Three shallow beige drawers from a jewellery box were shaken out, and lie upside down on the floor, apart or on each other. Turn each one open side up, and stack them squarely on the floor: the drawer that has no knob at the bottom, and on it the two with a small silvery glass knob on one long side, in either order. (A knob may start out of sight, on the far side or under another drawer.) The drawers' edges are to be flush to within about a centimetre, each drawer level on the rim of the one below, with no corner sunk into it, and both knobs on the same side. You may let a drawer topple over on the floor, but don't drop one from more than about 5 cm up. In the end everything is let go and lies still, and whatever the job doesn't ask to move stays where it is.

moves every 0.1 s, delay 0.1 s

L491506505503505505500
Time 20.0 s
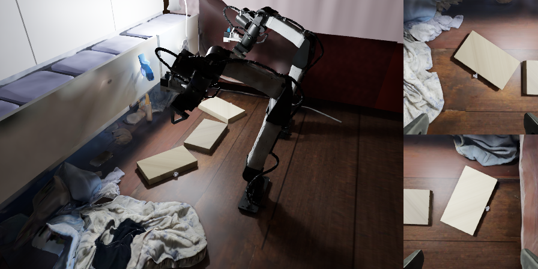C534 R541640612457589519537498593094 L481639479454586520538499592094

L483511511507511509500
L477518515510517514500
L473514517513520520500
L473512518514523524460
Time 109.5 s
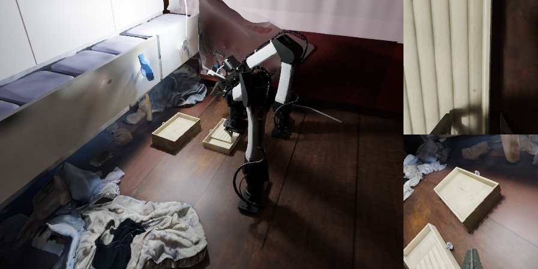C534 R510680597423539449468544584000 L541711548510596525589502455048

R494494512506503503500 L503500495498500498500
R494494512506503503500 L503500495498500498500
R494494512506503503500 L503500495498500498500
R494494512506503503500 L503500495498500498500
R495495512506503503500 L503501495498500498500
R496496510505503503500 L503501495
R498498507503502502500 L502501496
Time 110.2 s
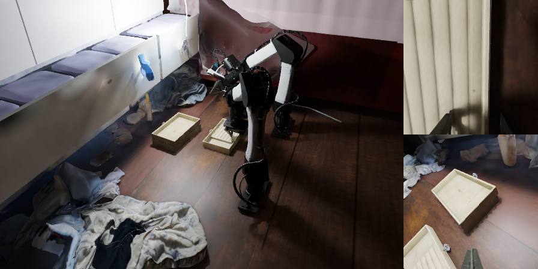C534 R509679598422539451468542585000 L541710548510596525589502455048

R498498505 L502501496
R499499504 L502501495
R500499504 L502501495
R500499504 L502501495
R500500504 L501501495
R500500504 L501501495
R500499503 L501501496
R499499503 L501501495
R500500503 L501501496
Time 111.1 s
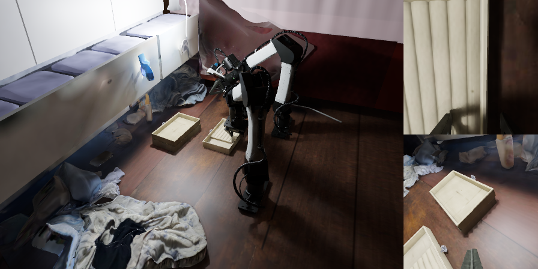C534 R509679599421539452468540586000 L541710548511596525589501454048

R499499503 L501501496
R499499503 L501501496
R500500503 L501501496498500500460
R500499503 L501501496498500500460
R500500503 L500501496498500500470
R500500503 L499501497498500500491
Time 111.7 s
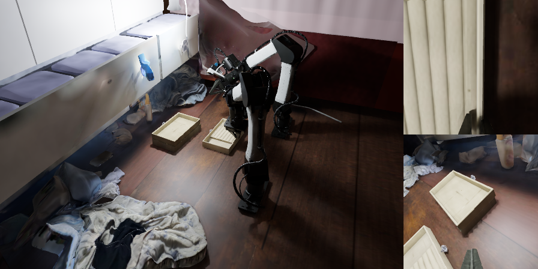C534 R509679599421539452468540586000 L542710547512596524589500454006

R500500503 L498501498
R500500503 L498501498
R500500503 L498501498
R500500503 L499487489495500501498
R500500502 L501473481491500500498
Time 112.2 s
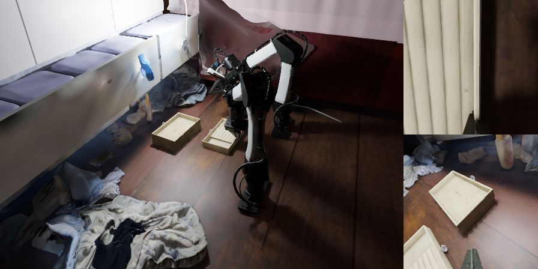C534 R509679600421539453468540586000 L542710547513596524589499454003

L501453482491501499498
L500436485494501499498
L484431498502502499498
L469430512509504500498
